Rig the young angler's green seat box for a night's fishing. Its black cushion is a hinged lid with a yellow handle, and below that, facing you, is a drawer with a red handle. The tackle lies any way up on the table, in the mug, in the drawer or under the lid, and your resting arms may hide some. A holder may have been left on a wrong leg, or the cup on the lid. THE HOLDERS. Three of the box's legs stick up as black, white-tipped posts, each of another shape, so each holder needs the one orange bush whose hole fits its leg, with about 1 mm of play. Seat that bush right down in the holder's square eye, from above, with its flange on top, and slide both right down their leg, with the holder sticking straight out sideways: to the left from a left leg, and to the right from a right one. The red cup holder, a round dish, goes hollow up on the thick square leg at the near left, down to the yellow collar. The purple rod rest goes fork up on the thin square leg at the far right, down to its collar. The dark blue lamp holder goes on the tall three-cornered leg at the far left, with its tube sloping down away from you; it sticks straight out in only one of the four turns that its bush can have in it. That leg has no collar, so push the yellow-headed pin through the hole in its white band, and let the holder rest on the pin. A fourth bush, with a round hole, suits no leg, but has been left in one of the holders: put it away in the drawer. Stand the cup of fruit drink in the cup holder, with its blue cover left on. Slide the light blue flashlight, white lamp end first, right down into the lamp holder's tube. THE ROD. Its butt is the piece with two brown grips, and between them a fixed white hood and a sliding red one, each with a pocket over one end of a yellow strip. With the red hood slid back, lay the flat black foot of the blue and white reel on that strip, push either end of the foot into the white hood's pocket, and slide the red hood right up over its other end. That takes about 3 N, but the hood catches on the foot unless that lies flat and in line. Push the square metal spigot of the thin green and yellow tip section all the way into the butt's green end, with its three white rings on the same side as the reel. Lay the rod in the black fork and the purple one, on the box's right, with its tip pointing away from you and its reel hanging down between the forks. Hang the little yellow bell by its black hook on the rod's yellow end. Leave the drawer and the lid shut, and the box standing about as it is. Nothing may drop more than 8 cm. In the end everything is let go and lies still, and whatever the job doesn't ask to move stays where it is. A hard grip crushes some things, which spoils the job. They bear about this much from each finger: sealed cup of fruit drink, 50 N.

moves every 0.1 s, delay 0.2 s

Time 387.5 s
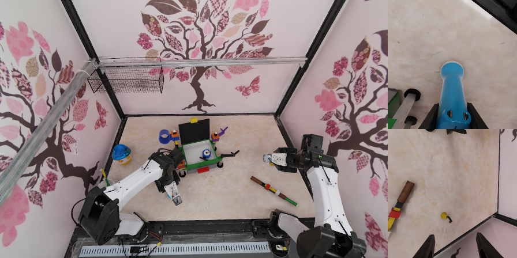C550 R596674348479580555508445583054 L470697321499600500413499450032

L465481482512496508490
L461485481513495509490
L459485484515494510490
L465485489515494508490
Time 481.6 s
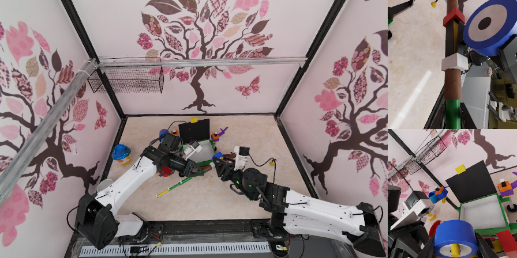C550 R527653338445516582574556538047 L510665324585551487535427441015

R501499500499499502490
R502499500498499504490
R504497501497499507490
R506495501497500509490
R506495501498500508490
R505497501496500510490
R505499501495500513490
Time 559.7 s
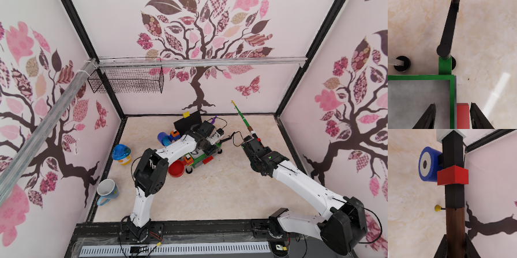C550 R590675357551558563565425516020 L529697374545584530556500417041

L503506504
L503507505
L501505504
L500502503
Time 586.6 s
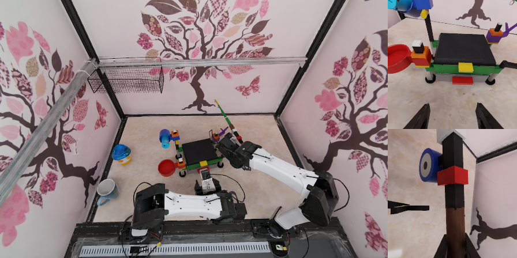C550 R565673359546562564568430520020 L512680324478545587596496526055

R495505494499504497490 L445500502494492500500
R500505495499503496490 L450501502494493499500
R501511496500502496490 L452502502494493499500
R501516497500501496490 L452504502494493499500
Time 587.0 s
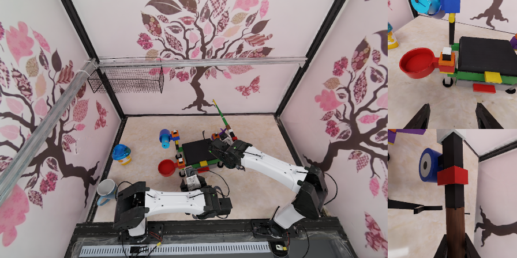C550 R560673358546563562570431517020 L496679325472548583594496534055

R502520498500501496490 L453505502494493500500
R503519498499501495490 L454505501494493500500
R502513499499501496490 L459505500495494501500
R502509499499501496490 L462506500495494501500
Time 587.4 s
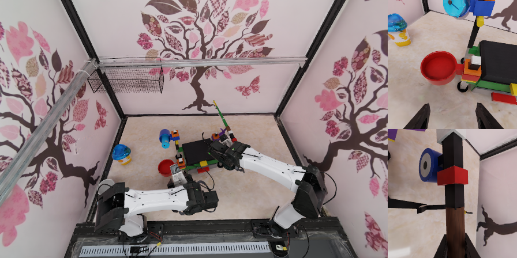C550 R560676357547563562571431516020 L483678326468552579591494541055

R503508498499500496490 L467505500495495501500
R503508498499500495490 L476505499496497501500
R503508498499500495490 L480505498496498502500
R503506498499500495490 L481506498496498503500
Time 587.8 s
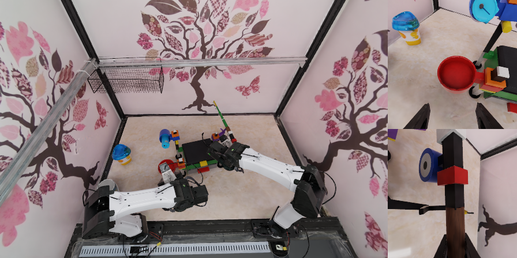C550 R559677357547563562571431516020 L473679327464555576588494547055

R503504498499500496490 L480506499496498503500
R503501499 L481505499496498503500
R502500499 L482505498496498502500
R502500499 L483505498496498502500
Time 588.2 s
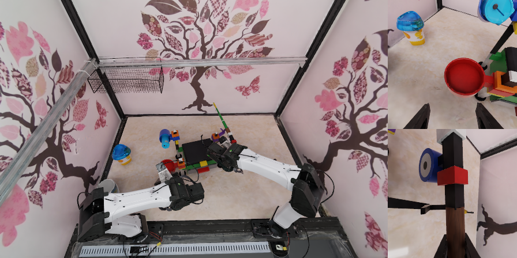C550 R560679357549562562569430517020 L470679328462556574588496548055

L483505498497498502500
L485505498497498502500
L488505498497499502500
L490505498497499502500
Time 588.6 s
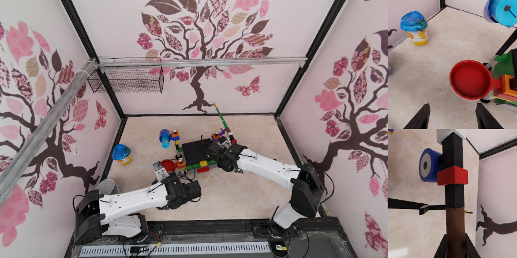C550 R560679357549561562568429516020 L467680328461557573587497549055

L491504497498499502500
L491504497
L491504497
L491504497
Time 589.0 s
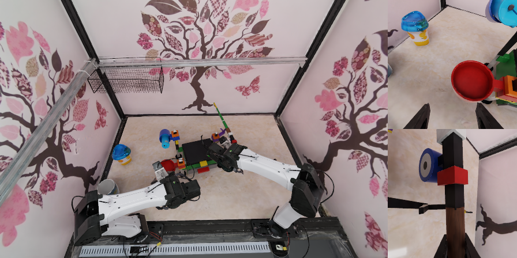C550 R560679357549561562568429516020 L466680328460557572587497550055

L493503498
L495501498
L497501499
L497500499
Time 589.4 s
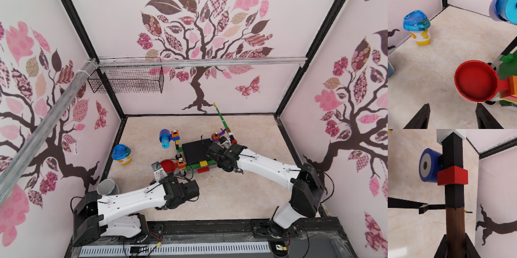C550 R560679357549561562568429516020 L465681328460557572586498550055

L498500499
hold
hold
hold
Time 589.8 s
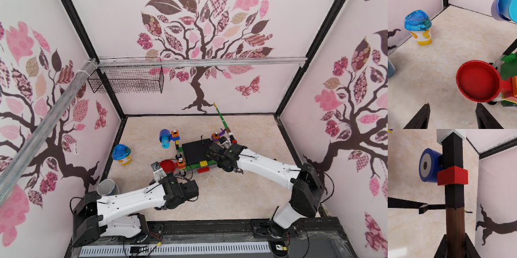C550 R560679357549561562568429516020 L464681327459557571586499551055

hold
R500508500
R499515500499499500490
R499514501
R497514503
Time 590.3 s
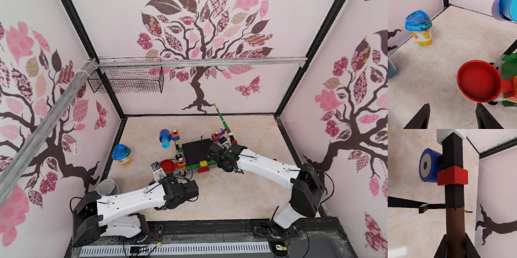C550 R560679357550561562568428517020 L464681327459557571586500551055

R495512504
R496513503500499502490
R496511503
R496510503
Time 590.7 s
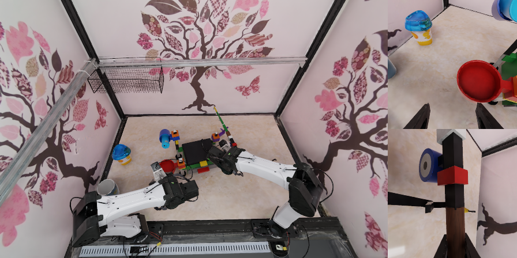C550 R561685356551561561566427518020 L464681327459557571586500551055

R496509503
R497509503
R498510502
R498508501
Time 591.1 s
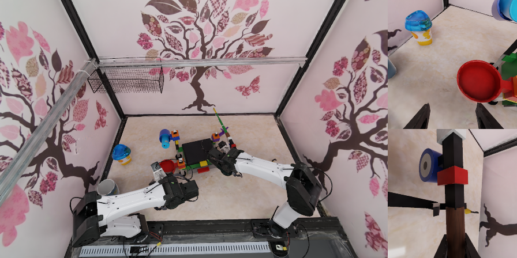C550 R561687357550561561567428518020 L464681327459557571586500551055

R500507501
R500505500499500500490
R500504500500501501490
R501504500
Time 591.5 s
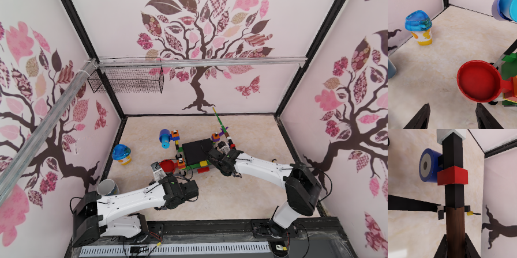C550 R560688357549561562568428517020 L464681327459557571586500551056

R501504500
R501504500
R501504500
R501503500
R501503500
R500503499
R500503499
R500503499
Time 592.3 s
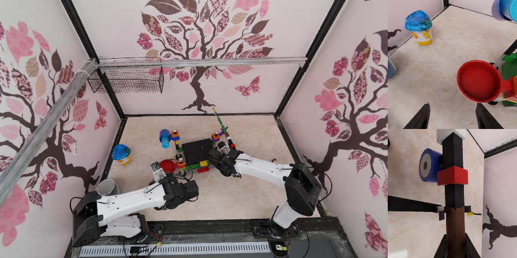C550 R560689357549561563568429516020 L464681327459557571586500551056

R501502499
R500501499
R500499500500500500490
R500499500500500500535
R500499500500500500535
R500499500500500500527
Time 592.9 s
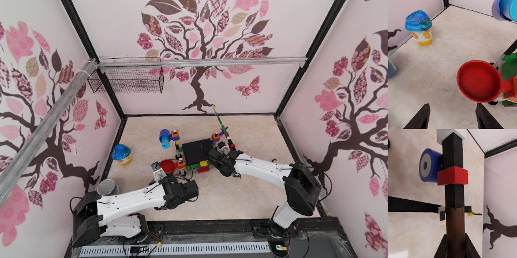C550 R559689357549561563568429516020 L464681327459557571586500551056

hold
R499498501
R499498500
R499498500
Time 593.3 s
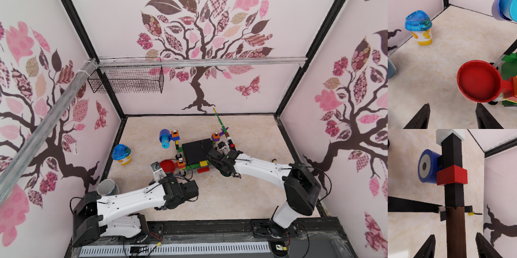C550 R560689357549561563569429515053 L464681327459557571586500551056

R499498501
R499498501
R499498501
R499498501
R499498500
R499498500
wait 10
R496494496 L489499507498498498538
R492488491499500499500 L478498514497496497538
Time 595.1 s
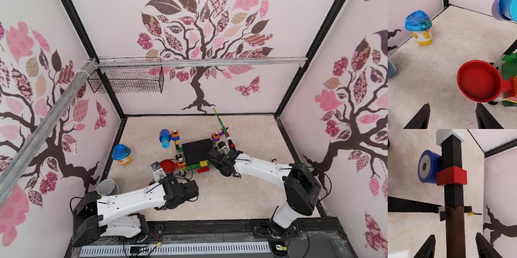C550 R559689357549561563569429515053 L464681327459557571586500551056

R490481482499500503500 L468496521497495495520
R490478474499500506500 L466497522497498496500
R497487477499501505500 L480500516497502498500
R500486475499501507500 L486501516498505499500
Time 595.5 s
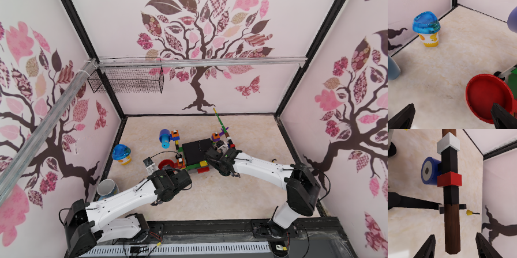C550 R557685356548561564569429516053 L457679331456559567582497557093

R501485473500501508500 L488502517499505499500
R512490469500500512500 L480500520501502499500
R524495468501499515500 L479498521503502499500
R526502475500500512500 L489498518503504499500
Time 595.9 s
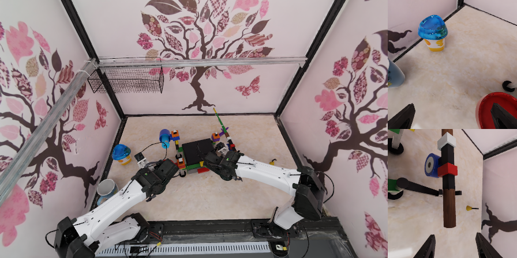C550 R555679349544562565572432517053 L447678336454562563580497561093

R528507483500500512500 L490497518504504499500
R529512490499500511500 L488496520505504499500
R528514492499500509500 L487497518505502499500
R528512495500498511500 L486496520507503501500
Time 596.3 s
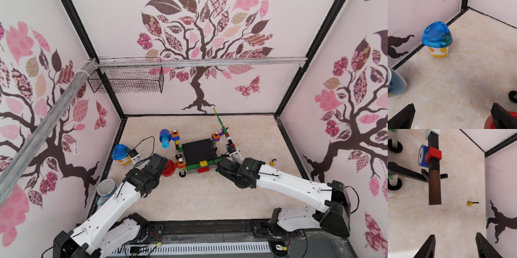C550 R564676341536565567579441515053 L440678340453562563579497562093

R525513499501496512500 L485496523508503502500
R527516500501495511500 L481500525509502503500
R522514502502494511500 L482502526509502503500
R515513505502493510500 L486505526509503503500
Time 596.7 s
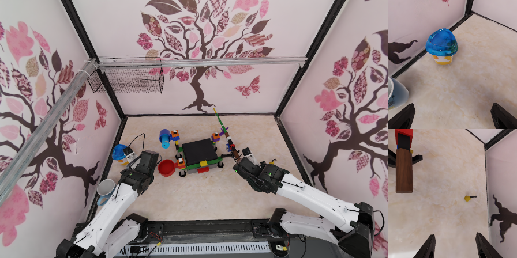C550 R578679339531567567585448512053 L432679344450560563577498564093

R512513506501492510500 L487507526509503504500
R509512506501491509500 L489509524509503504500
R506510507502490509500 L490509522510502504500
R504509507503490508500 L491507520511502503500
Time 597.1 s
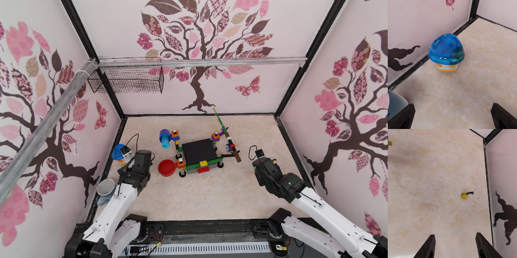C550 R588681338527568568589455510053 L426684348447557563576500564093

R503508508503490508500 L491507519512501503500
R502507508503490508500 L491506518512501503500
R501506509504490508500 L492507517512501503500
R500506509504490507500 L492505516512500504500
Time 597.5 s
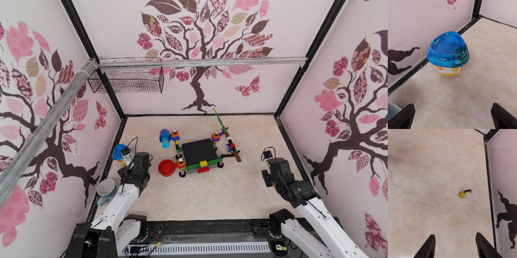C550 R595684338522569569591460510053 L422691351444553564576503565093

R500506509504490507500 L492504516512500504500
R501505509505490507500 L491502515512499504500
R502504510506490507500 L489500513512498505500
R502507510504490508500 L489499512512498505500
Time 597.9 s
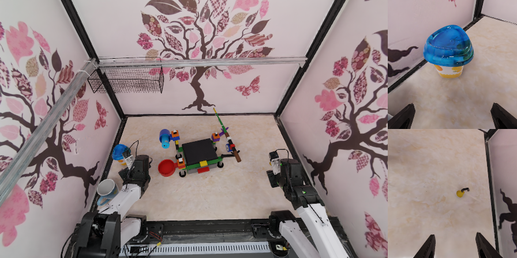C550 R600685338519569570593465510053 L419698353442550564576504565093

R501509511503489508500 L489499511512498505500
R502509512504489508500 L489499511512498505500
R503508512505489508500 L490498511512498505500
R505506513507489508500 L490497511512498505500
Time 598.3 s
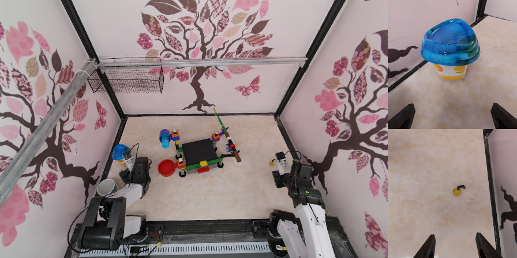C550 R606687338515570569595470510053 L417704355439547564575506566093

R506504514508489508500 L490496510512498504500
R509505516509489508500 L487491518513499503500
R511506517510489508500 L485488526514501502500
R513503522511489508500 L489484524514502501500
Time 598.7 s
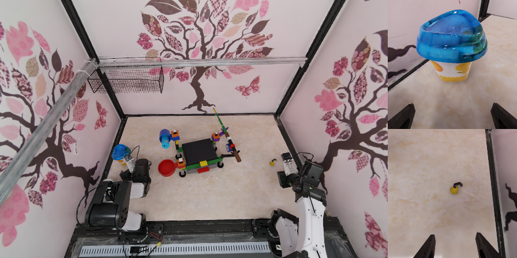C550 R612691339509572569597477511053 L414709356437544564574507567093

R514500526513488508500 L496479521514503500500
R511501529514489509500 L501477516513504500500
R510501531514490509500 L501480512510503501500
R503497534515490508500 L500482510509502501500
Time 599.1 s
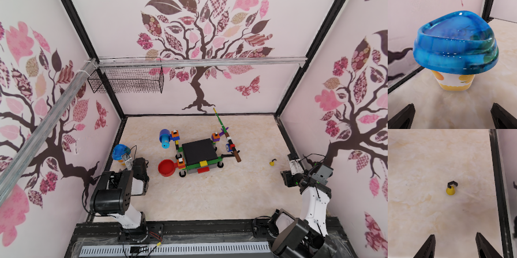C550 R619697342500572569598488513053 L411710360436541565573505568093

R498495534514491508500 L500483510509502501500
R495493532514493507500 L500485508508501500500
R494490527513494506500 L500488506506501500500
R493491523511495504500 L500492504504500500500
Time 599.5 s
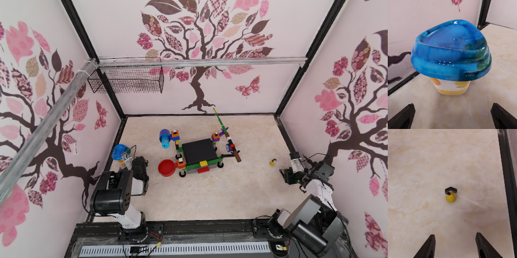C550 R621702348489569572598497517053 L411708361437538568574503567093

R493493520509496503500 L500494502
R493495518508497502500 L500497501
R494498516507498502500
R494500514506498502500
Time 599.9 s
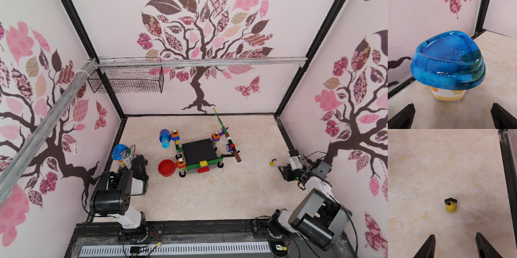C550 R620702353487566574598499519053 L411706363437535570574500567093

R494503512505498502500
R494504509504499502500
R495503506504499502500
R494502504503499502500
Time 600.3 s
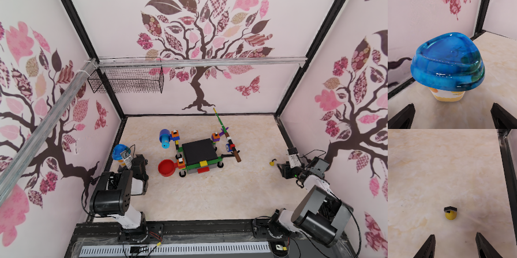C550 R620702357486564576598498519053 L411705363437535570574500567093

R494502503503498502500
R493503502503498502500
R493503502503498502500
R493502502502498502500
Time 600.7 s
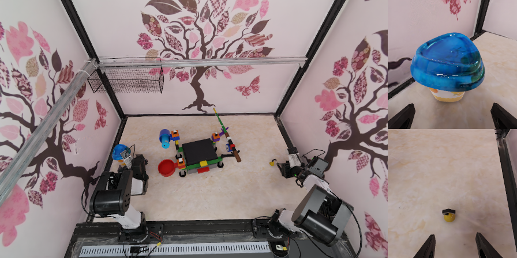C550 R621702357487563577598497518053 L411705363437535570574500567093

R495499502502498502500
R496497502502498502500
R497498501
R498499500
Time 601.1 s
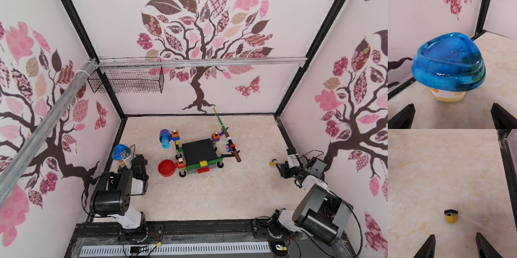C550 R620703358486562577598498519053 L411705363437535569574500567093

hold
hold
hold
hold
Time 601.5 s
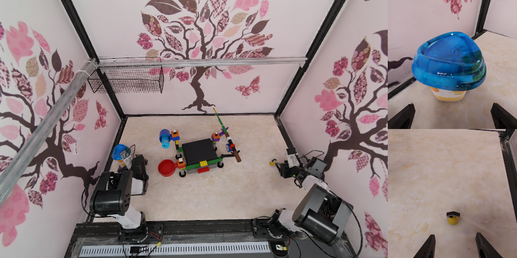C550 R619702358484561578598499520053 L411706363437535569574500567093

R498506505499503500500 L495508498500502501500
R495511511499506500500 L490516496500504503500
R495514516499508500500 L487520498501506504500
R499514518500510499500 L488519500502508505500
R507510522501509497500 L490503514507509505500
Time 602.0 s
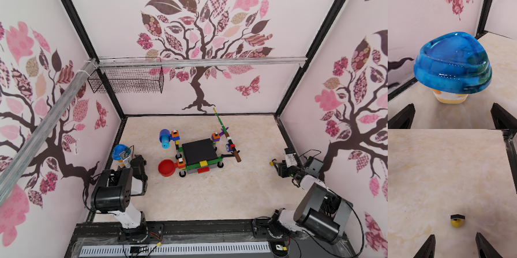C550 R616705360483561577598501520053 L408708362436535569574501568093

R510506522503508496500 L491491523510508504500
R511502518503506496500 L495487522509507504500
R510499516503505495500 L495491521506506503500
R509499514503504495500 L496501516502505502500
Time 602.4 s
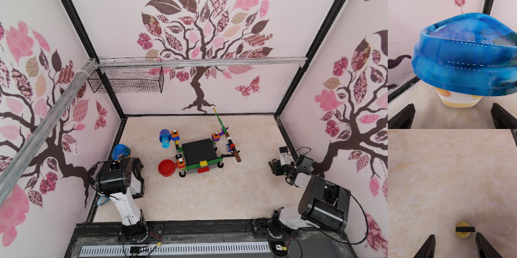C550 R614710364485563576599503516053 L403712364438531572576501565093

R508499512503503496500 L496507511499504501500
R508497510503503496500 L496508509498504501500
R508494508502503496500 L497507507498503501500
R507494506502503496500 L496508507498503501500
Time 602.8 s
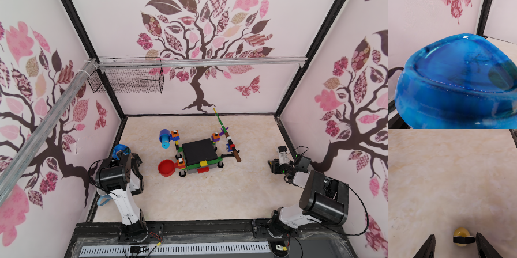C550 R614712367487562577599503515053 L401710369439527574577498564093

R507495505502502496500 L497509506498503501500
R507495505502502497500 L497510506497503501500
R506495505501502497500 L497509506498503501500
R504496504 L498508506498503501500
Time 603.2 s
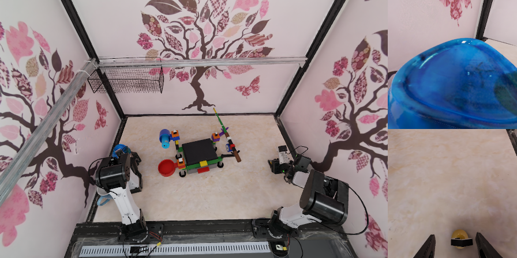C550 R615712367488562578599502514053 L399711372439526574577498564093

R503496504 L499509503498503501500
R502497502 L501508501498503501500
R501498501 L501508499498503501500
L501506500498502501500
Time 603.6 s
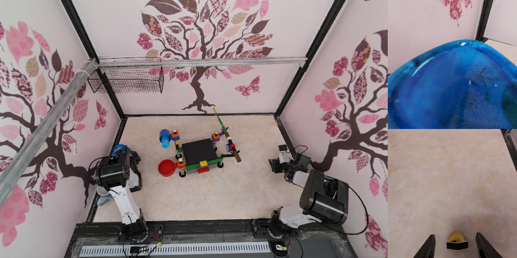C550 R616711368491562578599499512053 L398711373439526575577498564093

L501506499498502501500
L501506499498502501500
L501505499
L501503499
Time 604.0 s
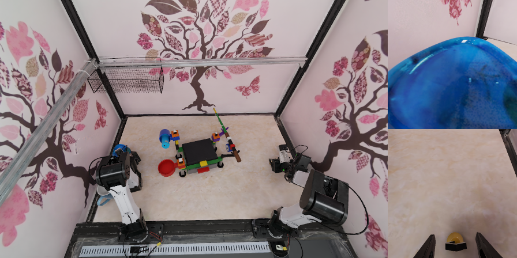C550 R616711368491562578599499512053 L398712373439527575577499563093

hold
hold
L501502499
L500502498
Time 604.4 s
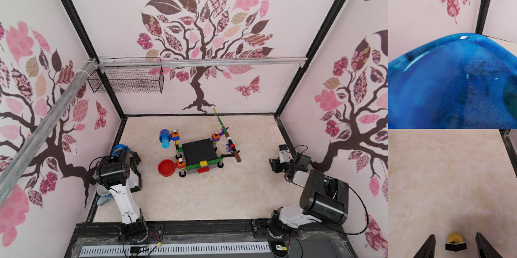C550 R616711369491562578599499512053 L398712373440526576578500562093

L500502498
L500502498
hold
hold
